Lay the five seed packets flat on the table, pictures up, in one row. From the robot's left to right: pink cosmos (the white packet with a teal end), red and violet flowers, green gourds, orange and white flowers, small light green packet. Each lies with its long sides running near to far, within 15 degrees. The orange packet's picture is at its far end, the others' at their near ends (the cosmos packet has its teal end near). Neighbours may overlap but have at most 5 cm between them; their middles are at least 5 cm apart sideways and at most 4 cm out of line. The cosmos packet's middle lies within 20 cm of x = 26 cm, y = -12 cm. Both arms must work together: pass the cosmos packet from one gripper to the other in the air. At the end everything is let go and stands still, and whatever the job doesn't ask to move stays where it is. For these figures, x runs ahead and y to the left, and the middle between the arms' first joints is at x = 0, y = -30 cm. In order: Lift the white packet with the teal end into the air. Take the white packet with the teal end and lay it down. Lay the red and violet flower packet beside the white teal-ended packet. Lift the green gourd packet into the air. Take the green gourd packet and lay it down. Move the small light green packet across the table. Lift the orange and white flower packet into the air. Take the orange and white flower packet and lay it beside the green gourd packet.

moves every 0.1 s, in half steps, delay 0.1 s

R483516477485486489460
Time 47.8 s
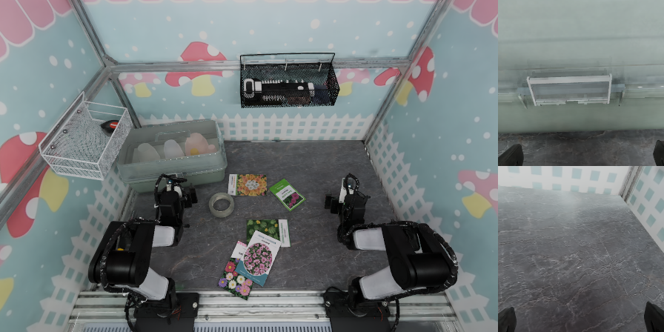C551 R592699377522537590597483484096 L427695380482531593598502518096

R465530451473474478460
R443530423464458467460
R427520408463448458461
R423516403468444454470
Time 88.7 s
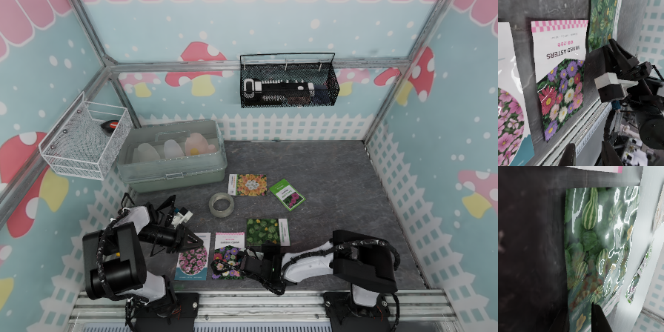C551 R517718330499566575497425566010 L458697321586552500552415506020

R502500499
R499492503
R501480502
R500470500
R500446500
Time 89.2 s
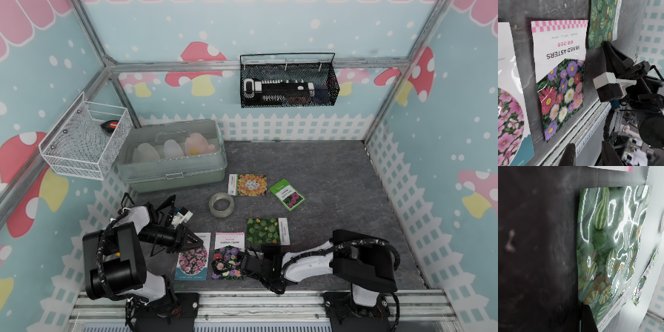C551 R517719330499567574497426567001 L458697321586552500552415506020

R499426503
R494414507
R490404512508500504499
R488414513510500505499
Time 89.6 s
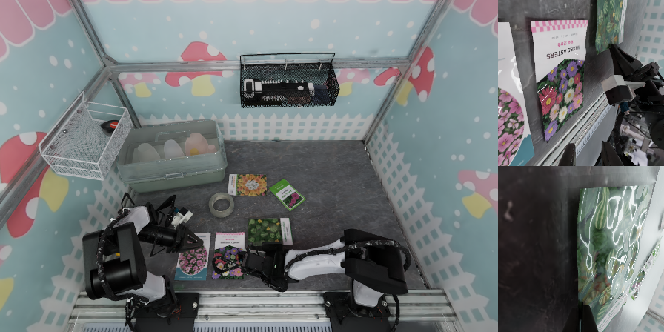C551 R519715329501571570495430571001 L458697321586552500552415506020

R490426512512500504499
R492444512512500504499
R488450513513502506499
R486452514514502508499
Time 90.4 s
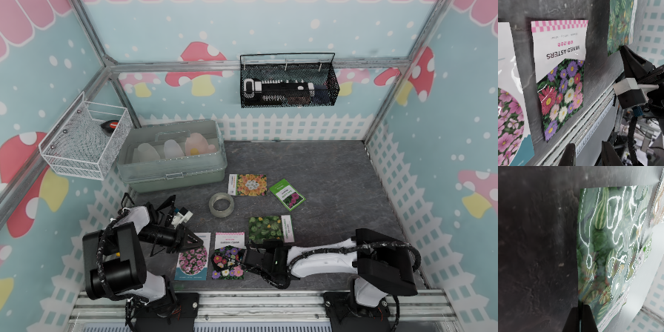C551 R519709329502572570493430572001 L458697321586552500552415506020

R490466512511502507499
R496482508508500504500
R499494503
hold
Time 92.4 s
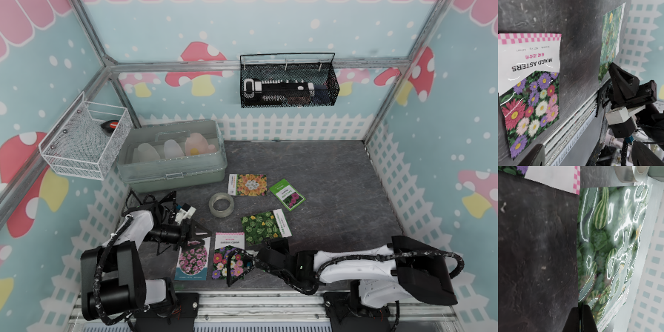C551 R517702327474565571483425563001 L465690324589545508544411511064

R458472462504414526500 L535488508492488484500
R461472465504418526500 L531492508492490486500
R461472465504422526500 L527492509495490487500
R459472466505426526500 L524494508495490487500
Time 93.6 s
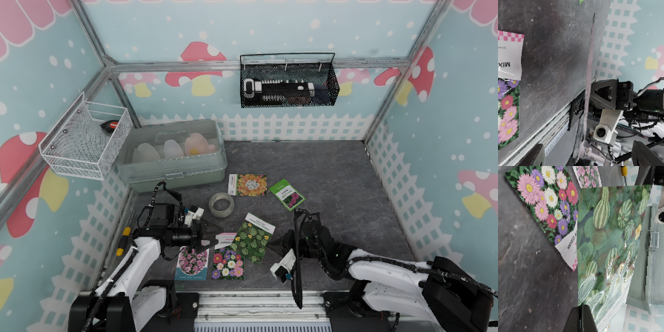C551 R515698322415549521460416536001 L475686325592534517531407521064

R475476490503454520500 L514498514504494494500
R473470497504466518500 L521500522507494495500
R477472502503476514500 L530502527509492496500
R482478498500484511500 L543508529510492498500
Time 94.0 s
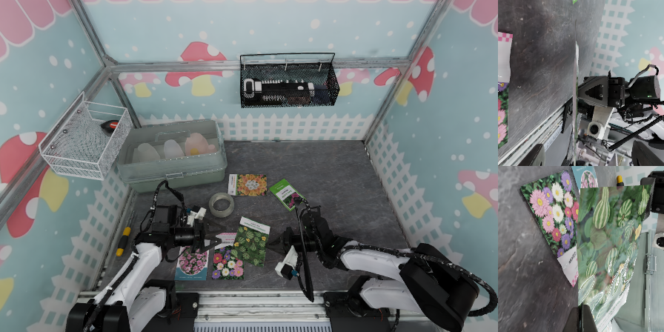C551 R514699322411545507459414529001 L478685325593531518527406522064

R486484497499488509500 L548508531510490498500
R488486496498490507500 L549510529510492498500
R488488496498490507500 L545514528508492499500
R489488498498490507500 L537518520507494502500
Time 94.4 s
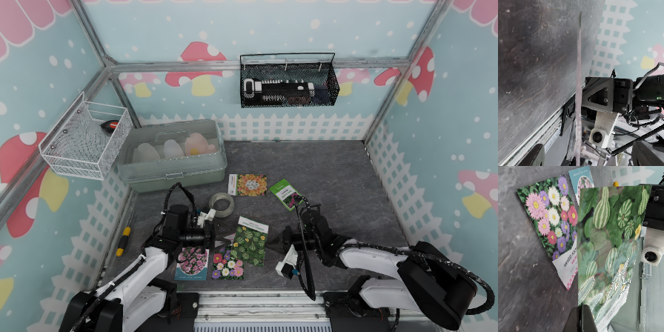C551 R513698322410544505459413528001 L486688325594531516527406522064

R489488498498492505500 L530520510505498502500
R491488499498494505500 L518514508507496502500
R493490498500496504500 L508508510507496502500
R497496497 L502504510509494501500
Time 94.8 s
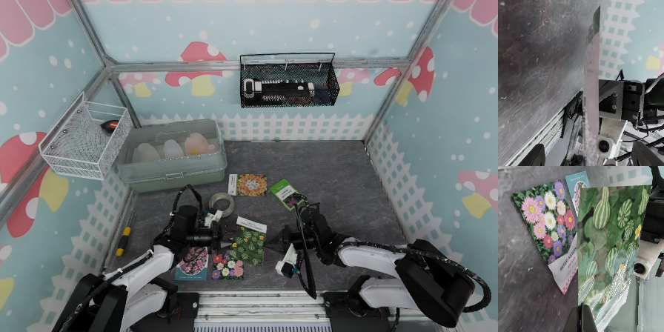C551 R512697322409542502460412527001 L490690325594532514528407523064

L502504510509496501500
L502504510508496499500
L502504510508496499500
L503502507506496500500
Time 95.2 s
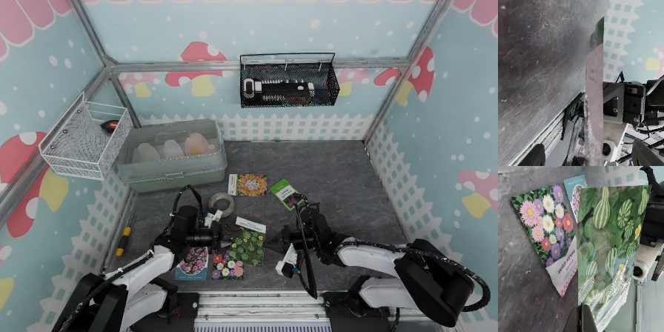C551 R512696322409541501461412527001 L490691326594532515528407523064

L502500506
L501498504
hold
hold
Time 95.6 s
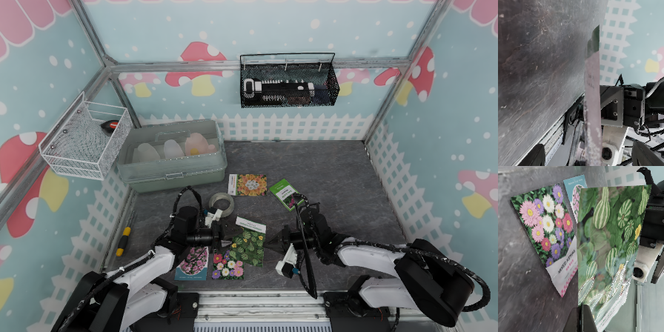C551 R512696322409541501461412527001 L491691327593531518528406520064

hold
hold
L499500496498502501460
L500500494498502501460
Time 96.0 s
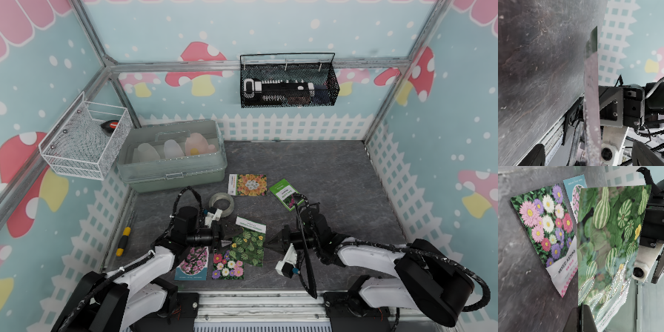C551 R512696322409541501461412527001 L491691327593531518528406520055

L500500494498502501460
L500498494500502500475
L500498496500502500487
L500498496
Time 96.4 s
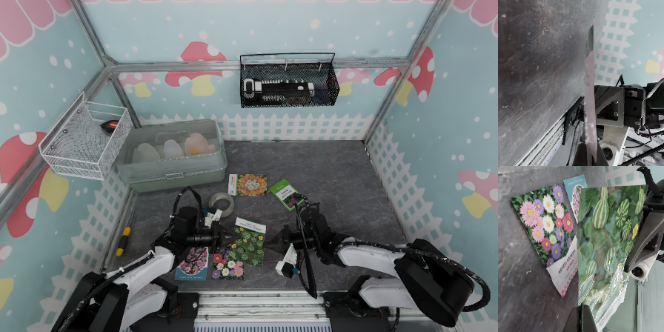C551 R512696322409541501461412527001 L491691327593532518528406521004

L500498496
L500498496
L500498496
L500498496
L500498496
L500498496
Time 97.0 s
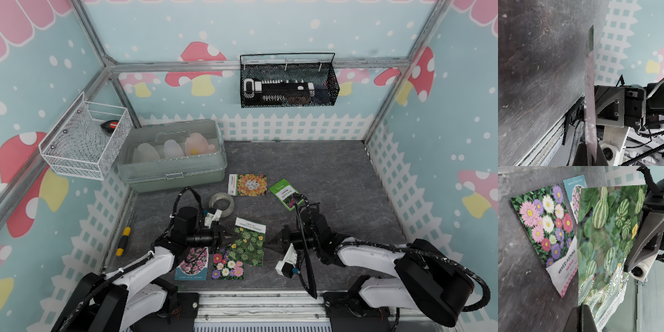C551 R511696321409541501461412527001 L491691326593532518528406521004

hold
hold
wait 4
R501502502500500500533
R501502502500500500533
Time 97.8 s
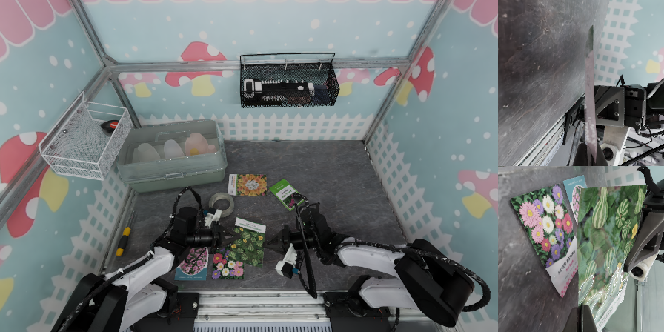C551 R511696321409541501461412527006 L491691326593532518528406521004

R500500500500500500521
L498500507
L499502509
L499502509
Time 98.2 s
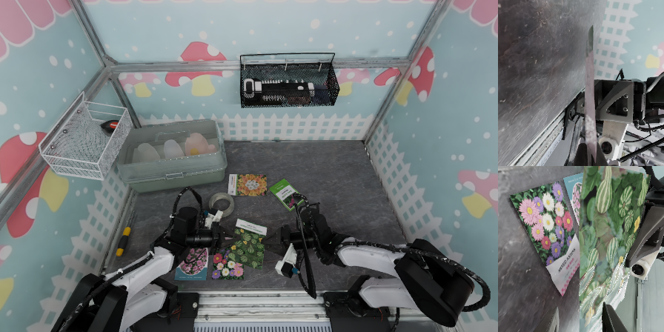C551 R512696322409541502461412527032 L491691325594531515528406520004

R527488498 L498502507
R554476497 L498502507
R558482529493532494500 L499502509
R544500550485562489500 L498502507
R533526558478576482500 L503500514505490502497
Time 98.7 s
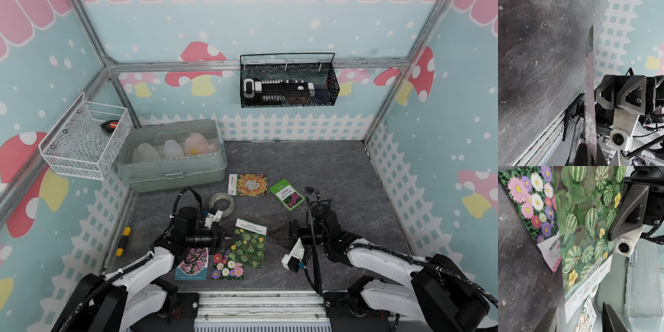C551 R518691327409540513465411528032 L491691325594531516528406521004

R534540562476586481500 L509498518510486503497
R537534563481586484500 L518502514514484503497
R538528562484586485500 L522504509515484505497
R541526564484588487500 L524506506517484504497
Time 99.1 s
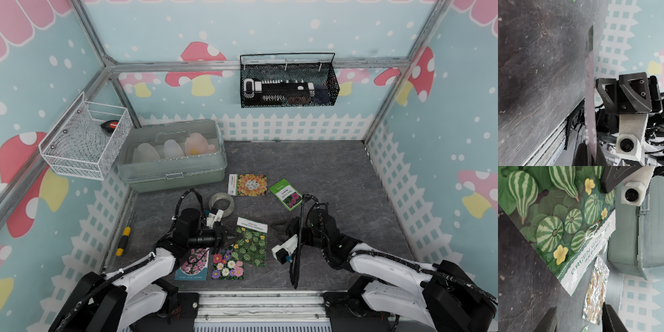C551 R520693335422548540472416547032 L493692326592533521530406518004

R540522566486588486500 L524504508516484503497
R539518569488592485500 L524504508516484503497
R541516568491594486500 L524506508514486503497
R544520565490596485500 L524506506516486503497
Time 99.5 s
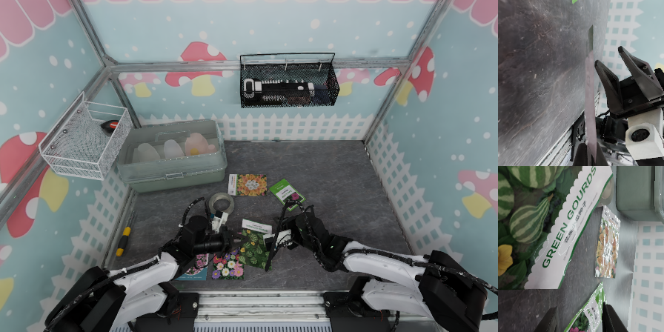C551 R523697343447557562487422561032 L498694325590534526532406512004

R549524563489598483500 L524506506516486503497
R546524560491598482500 L523504504515486501497
R546524553490594480500 L524500506515486501497
R542526544492586479500 L523502504515488499497
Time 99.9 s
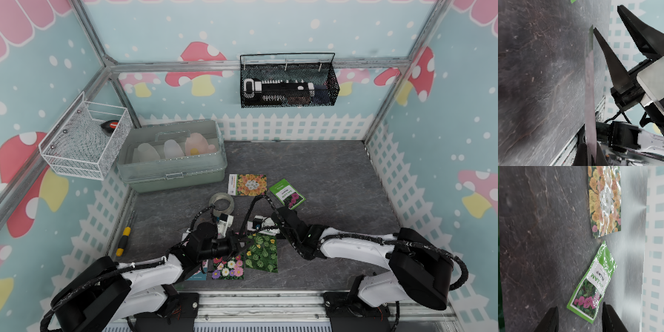C551 R525700354483565574509426567032 L503696323589535530535406507004

R542524538492580479500 L521506505515488499497
R543524529492572479500 L517512504512490498497
R541522525492568479500 L515512505512490498497
R542520521492564478500 L515508505511492496497
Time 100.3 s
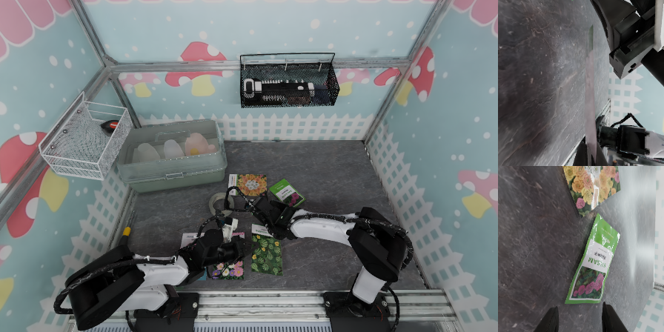C551 R525703362514568571529428563032 L506699322587536534537407504004

R546520519492562478500 L516506503511492494497
R548518514491558476500 L513506501509494495497
R547518512491556476500 L513508500508496493497
R543516512493550475500 L507506502506498493497
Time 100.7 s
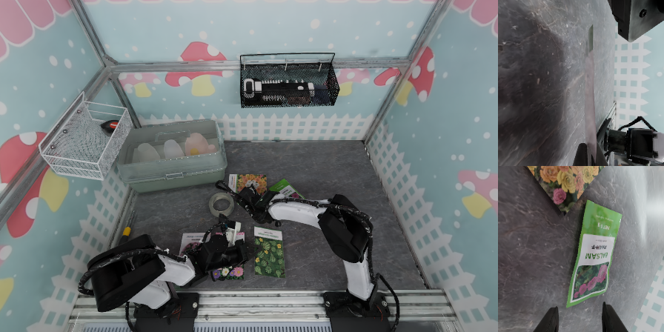C551 R525706369536570561544429555032 L509703321586536536538408501004

R539514513493548475500 L505508502506498493497
R535514513493538477500 L501508502504498494497
R528512513494530479500 L501514502504498494497
R526508505496518482500 L497516499501498497497
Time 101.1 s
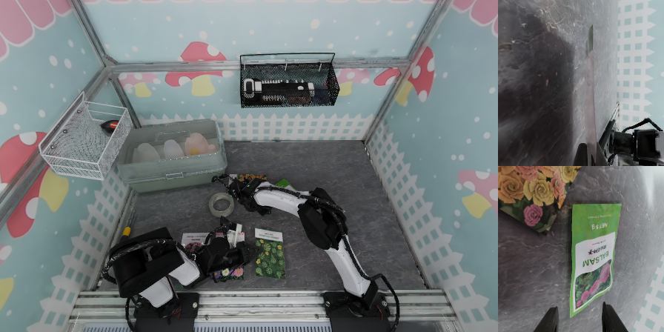C551 R525709375551570550554429545032 L510707321586536536538408501004

R520506503496512484500 L497516499
R519502495496506484500 L497508499501498497497
R519502495496502484500 L497508499
R521504492494500485500
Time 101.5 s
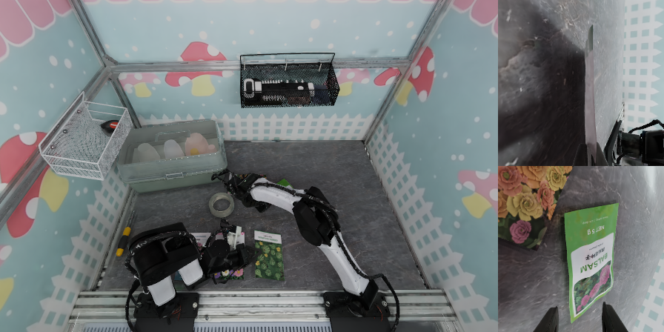C551 R525709377554570547557429541032 L509711321585537536539408502004

R520504490494500485500
R520504490494500485500
R520504490494500485500
R517504494497500486500
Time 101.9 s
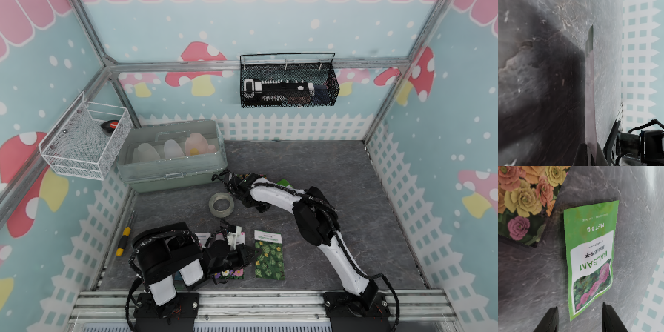C551 R526709376555570546556428542032 L509711321586536537538408501004

R512502498498500490500
R506498500500500494500
R503496501
R501496502
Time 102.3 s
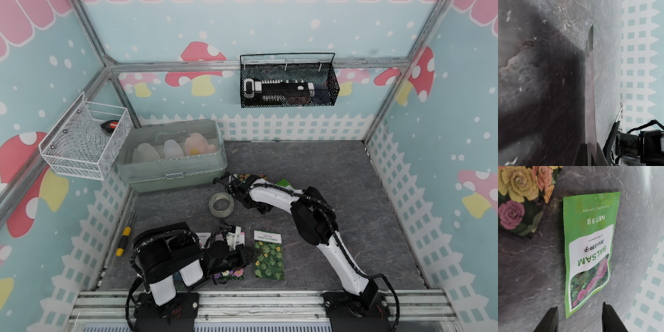C551 R527710375559567545552426543032 L509711321586535537538407501004

hold
hold
hold
R507492489491504510500 L485510501486496514530
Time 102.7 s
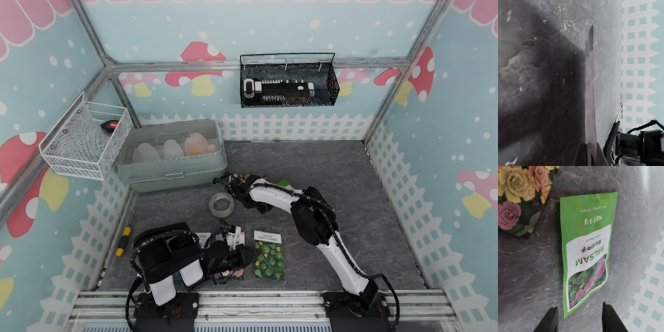C551 R528710376559567545552426543032 L509711321586536537538407501004

R515484477482506520500 L474516504474494527530
R536464465472512534500 L462520506463490537521
R551436455466516547500 L455536506455488545500
R552424461475516548500 L445554491458492541500
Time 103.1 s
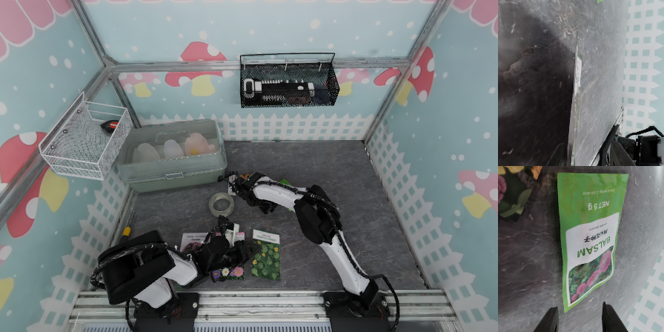C551 R532710373557574536558433546032 L507707323582542538543410508032

R544430469482514543500 L439556474466496534500
R527460470485508529500 L445510467477500524500
R515486473486502520500 L456462469484502515500
R504496477488498513500 L473466478490516512500
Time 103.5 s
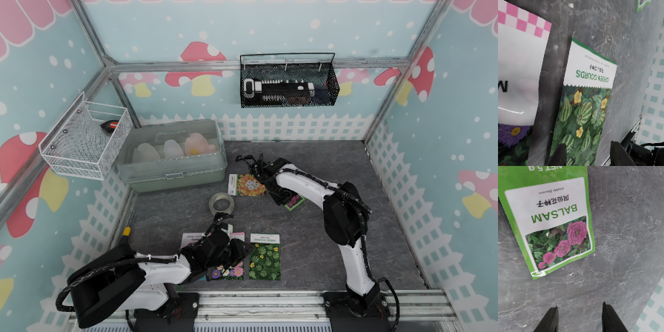C551 R541699371547584526573446542032 L500709321574557535553418521032

R497494480492496512500 L488490485489530515500
R493486488496496512500 L497524486487546522500
R491484488498496511500 L504532477489558521500
R492484490500498511500 L511516477492560514500
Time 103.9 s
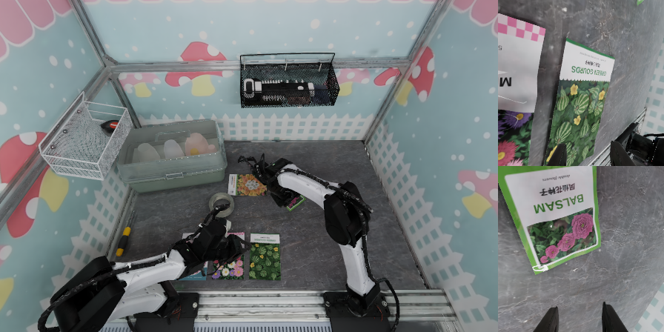C551 R542701370546586523573448544032 L497708322573564525561423519032

R492484490500498511500 L516498481500558504500
R493484494499498509500 L514494482499546503500
R494490496500498506500 L510494481498536501500
R495500498 L504490483499524498500
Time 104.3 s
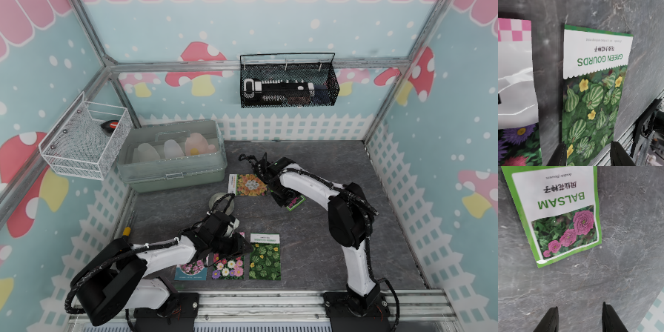C551 R542698369543587523575451545032 L499711321573568507568427506032

R497504499 L502488489499514498500
R498504501 L502488493499510496500
L502488495497506497500
L503486497497506497500
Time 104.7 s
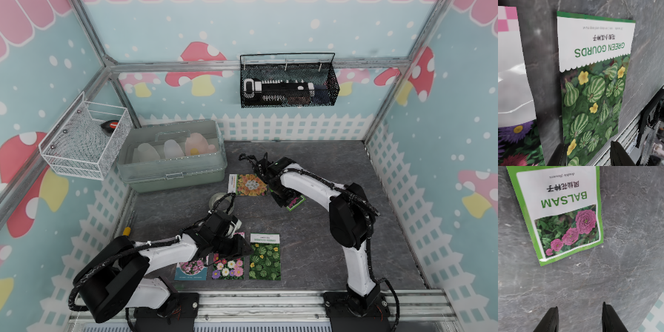C551 R542698368542588523575452545032 L499711319573569503569427502032

L504488499
L503490501
L500496500
hold
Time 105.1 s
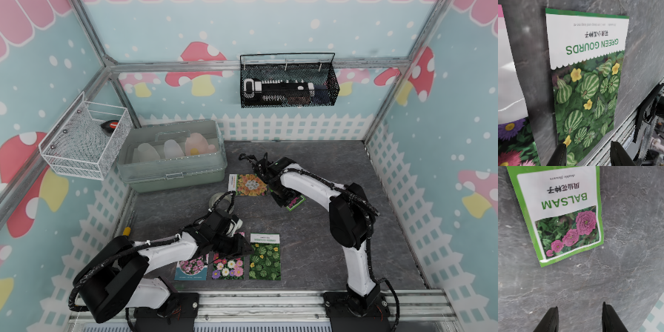C551 R541698369542588523576452545032 L500710319574568501568426501032

hold
hold
hold
R495500515510496488484
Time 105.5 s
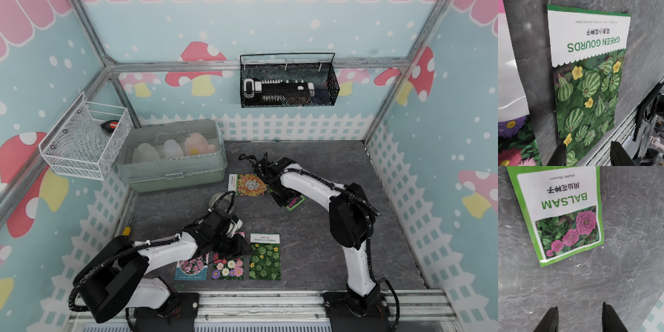C551 R541698369542588523576452545032 L499710319573568500568427501032

R487500528521494475484
R462518542528488462491
R437540549534482455500
R438556540528484460500
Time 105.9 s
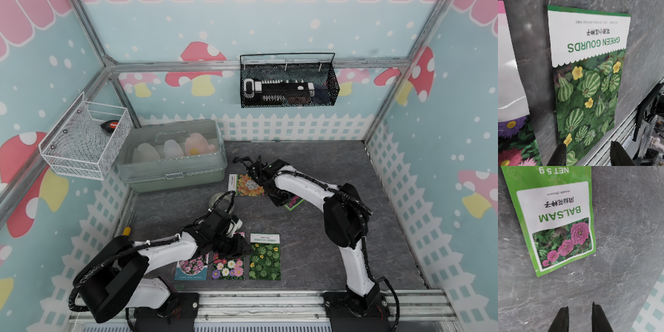C551 R538699372549581532568442544017 L499710319573568500568427501032

R452558531522488466500
R469536526518494478500
R479522525515498488500
R492510518510500492500
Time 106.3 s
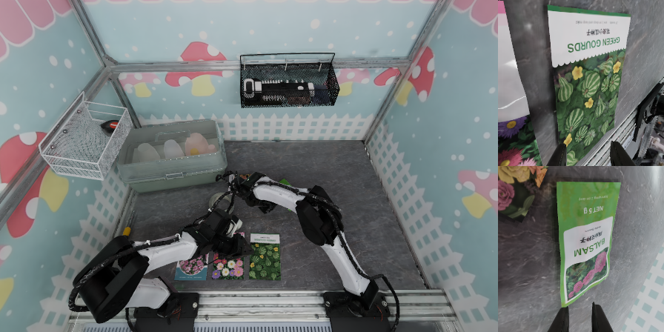C551 R529708374557571542554429546017 L499710319573568500568427501032

R495506515509500495500
R497506510507500495500
R499508509507500495500
R498508507505500496500
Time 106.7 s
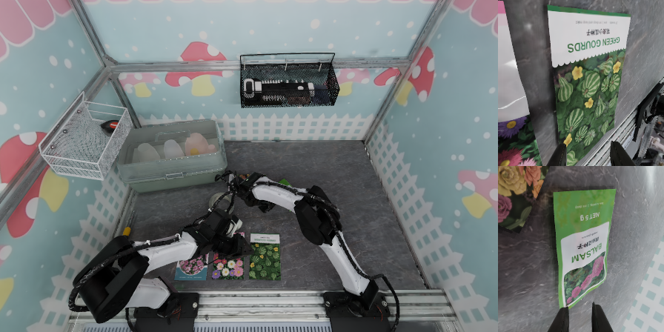C551 R529708375557569544553428544017 L499710319573568500568427501032

R498508507504500494500
R500508504
R499508503
hold
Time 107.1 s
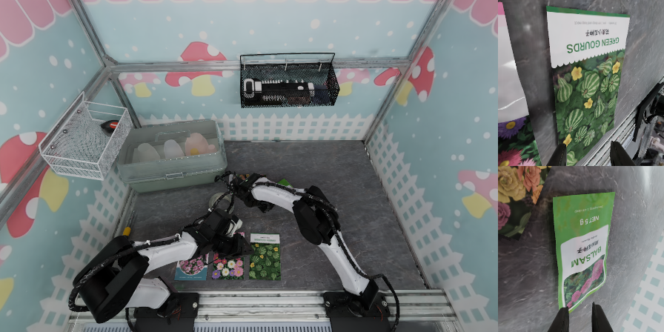C551 R529710376559568545552426543017 L499710319574568500568426501032

R498496501
R498496501
hold
hold
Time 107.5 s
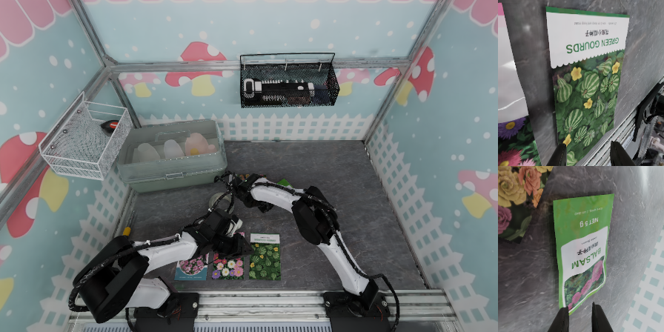C551 R528709377559567545552426542017 L499709319574568500568426501032

R503500497
hold
R497524499498502501500
R494546500498504501500
R495554504
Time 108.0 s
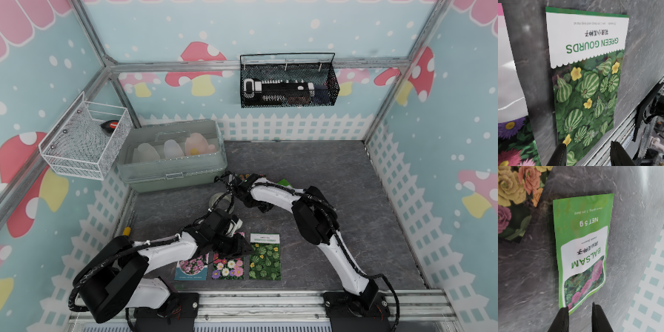C551 R528710377559567545552426542017 L499709319574568500568426501032

R498552505
R498536507
R500528506502502506500
R503524503
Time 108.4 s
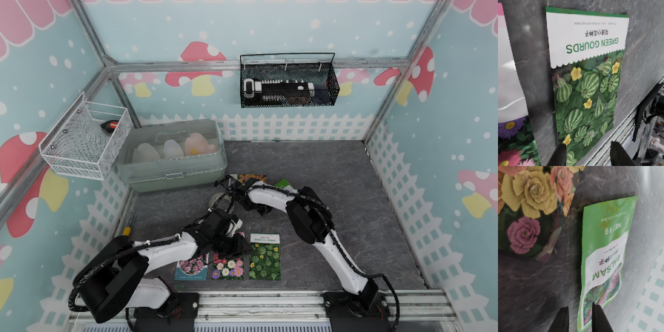C551 R528717377560566544551425542017 L499709319574568500568426501032

R503522501
R504518499
R506516498
R506514498
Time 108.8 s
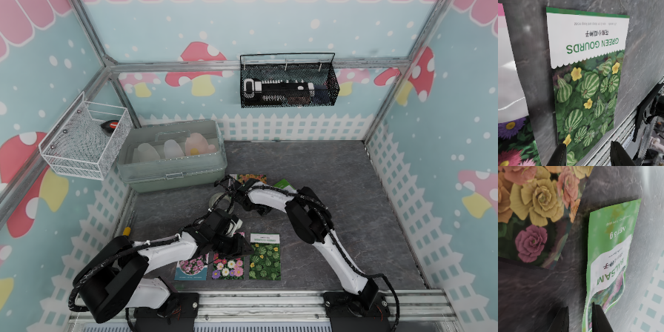C551 R527718377560567545552425542017 L499709319574568500568426501032

R506514500
R512512504
R519512510
R524510512
